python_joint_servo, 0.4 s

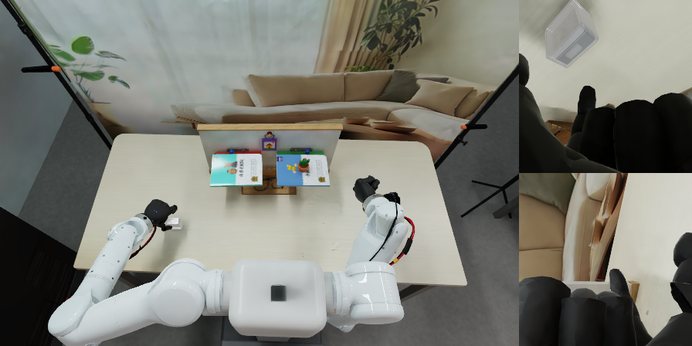R joints -91 -96 120 -134 132 -51 -79, 418 -367 273, 42 -61 -67, -83 -56 -1, 58, tips -22 -117 200, -18 -186 197, -20 -127 109, -5 -129 101, 11 -124 92. L joints 134 -23 -105 -97 55 -20 11, 354 422 104, 3 -28 -96, 100 0 3, 51, tips -36 104 193, -34 164 190, -34 122 110, -15 126 104, -3 128 97. Camera -146 24 1277, 52 2 -85, 1 -100 -2
right.servo_j([-1.593, -1.676, 2.095, -2.332, 2.298, -0.882, -1.385])
right.gripper.move(0.058)
right.move_thumb(-0.022, -0.117, 0.200)
right.move_index(-0.018, -0.186, 0.197)
right.move_middle(-0.020, -0.127, 0.109)
right.move_ring(-0.005, -0.129, 0.101)
right.move_little(0.011, -0.124, 0.092)
left.servo_j([2.343, -0.396, -1.838, -1.695, 0.964, -0.350, 0.193])
left.gripper.move(0.051)
left.move_thumb(-0.036, 0.104, 0.193)
left.move_index(-0.034, 0.164, 0.190)
left.move_middle(-0.034, 0.122, 0.110)
left.move_ring(-0.015, 0.126, 0.104)
left.move_little(-0.003, 0.128, 0.097)

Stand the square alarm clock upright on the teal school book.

right.gripper.move(0.061)
right.move_thumb(-0.022, -0.118, 0.200)
left.servo_j([2.288, -0.384, -1.754, -1.679, 0.988, -0.313, 0.209])
left.gripper.move(0.054)
left.move_thumb(-0.035, 0.105, 0.193)
left.move_index(-0.033, 0.163, 0.189)
